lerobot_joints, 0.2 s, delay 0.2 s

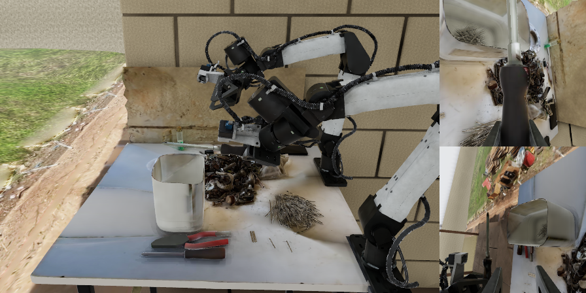R joints -1 78 66 -22 -45 37, 380 -116 271, 59 70 -39, 12 -56 -82, 31. L joints -7 64 54 -36 35 -29, 290 101 211, 50 -63 -60, -7 -71 70, 26. Camera 316 879 546, 4 -92 -38, -100 -5 0
{"right_j1.pos": -1.1, "right_j2.pos": 78.1, "right_j3.pos": 65.8, "right_j4.pos": -21.5, "right_j5.pos": -45.5, "right_j6.pos": 37.5, "right_grip.pos": 33, "left_j1.pos": -6.6, "left_j2.pos": 64.2, "left_j3.pos": 53.7, "left_j4.pos": -36.2, "left_j5.pos": 34.7, "left_j6.pos": -29.2, "left_grip.pos": 27}

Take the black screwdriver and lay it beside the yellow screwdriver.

{"right_j1.pos": -3.9, "right_j2.pos": 81.5, "right_j3.pos": 72.8, "right_j4.pos": -36.4, "right_j5.pos": -41.9, "right_j6.pos": 27.4, "right_grip.pos": 34, "left_j1.pos": 5.1, "left_j2.pos": 63.3, "left_j3.pos": 59.1, "left_j4.pos": -52.2, "left_j5.pos": 35.4, "left_j6.pos": -9.0, "left_grip.pos": 0}
